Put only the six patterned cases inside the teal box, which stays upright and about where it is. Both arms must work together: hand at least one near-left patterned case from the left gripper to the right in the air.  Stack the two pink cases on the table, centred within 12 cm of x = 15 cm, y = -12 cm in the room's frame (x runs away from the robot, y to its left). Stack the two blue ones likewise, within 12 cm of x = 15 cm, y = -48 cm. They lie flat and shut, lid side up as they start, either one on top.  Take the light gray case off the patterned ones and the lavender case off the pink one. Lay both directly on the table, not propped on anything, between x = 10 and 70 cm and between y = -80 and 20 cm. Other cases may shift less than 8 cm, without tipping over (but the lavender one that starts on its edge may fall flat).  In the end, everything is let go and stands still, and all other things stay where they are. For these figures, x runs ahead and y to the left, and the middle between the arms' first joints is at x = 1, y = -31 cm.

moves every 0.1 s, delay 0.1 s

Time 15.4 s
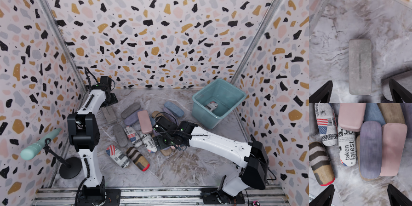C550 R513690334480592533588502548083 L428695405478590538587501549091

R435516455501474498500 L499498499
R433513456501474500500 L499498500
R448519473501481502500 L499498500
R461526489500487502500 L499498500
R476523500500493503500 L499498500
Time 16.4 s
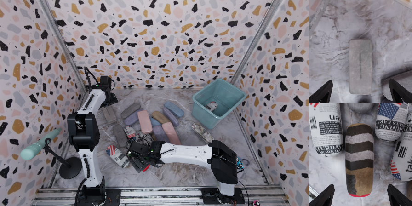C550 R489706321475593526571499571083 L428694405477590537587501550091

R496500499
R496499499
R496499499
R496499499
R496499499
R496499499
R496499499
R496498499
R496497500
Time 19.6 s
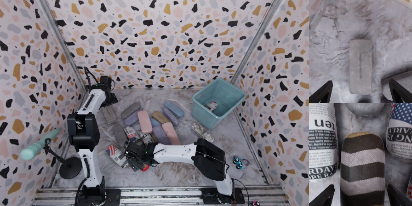C550 R482719326471592527570501571083 L428694405477590537587501550091

R504510499
R505509499500500498460
R505509498500500498460
R506509498499500498460
R506509498500500498460
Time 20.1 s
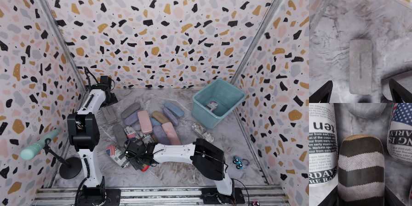C550 R482720327471592527570501571062 L428694405477590537587501550091

R506509498500500498460
R506509498500500498460
R506497498
R506486498
R508464499
R511441501500502498490
R528430514500509499490 L506500495
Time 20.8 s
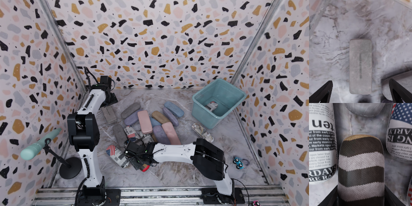C550 R483717326474593526570499571062 L428694405477590537587501550091

R545426526501517501490 L513499491501501498500
R564434535502524500490 L524499482501501497500
R572444537502527499490 L534500475501502496500
R574454535501528497490 L549501467501502494500
R575460532501528496490 L559501460501502492500
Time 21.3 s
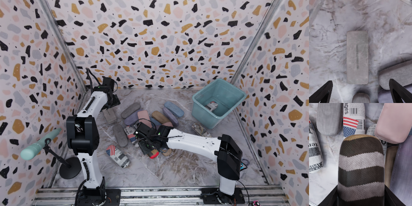C550 R501694341479592533585501552062 L436692397480590539588499548091

R576463532501529496490 L565502455502502490500
R576462532502529497490 L567502453502501489500
R576460533503529498490 L567502453502500489500
R575458534504529499490 L567504453501500489500
R574459534504529499490 L567506452500499489500
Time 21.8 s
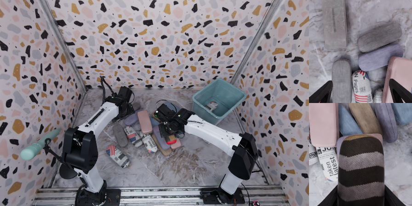C550 R529684356496593537598497517062 L464689378492590543590488542091

R574462533504529498490 L565506450500499489500
R575466532504529498490 L563506450499498490500
R575470532503528497490 L561506450499497491500
R575477532503529497490 L559506450499497491500
R573483533502529496490 L556508449498496492500
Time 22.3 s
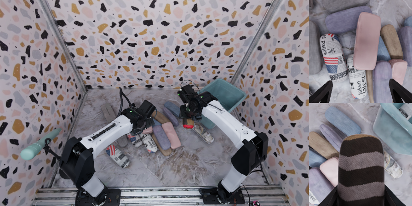C550 R558673373510591539598498479062 L494687358507589546589474536091

R572491533501529495490 L554509449498496493500
R572494533500529495490 L554508451499496494500
R572495533501529496490 L538520475499495496500
R573495533501529496490 L522533500499494499500
R571500531501529496490 L506539515499494502500
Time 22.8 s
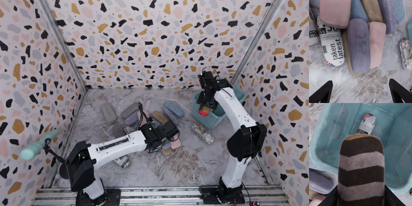C550 R587672390526591533583496444062 L515688341518587546587464534091

R569505530501529496490 L500538516499495503500
R552525519498522496490 L499529509499498503500
R535542511496515496490 L499521505499499503500
R520553504494508497490 L498519502499499504500
R513556508496505498490 L496519501498499505500
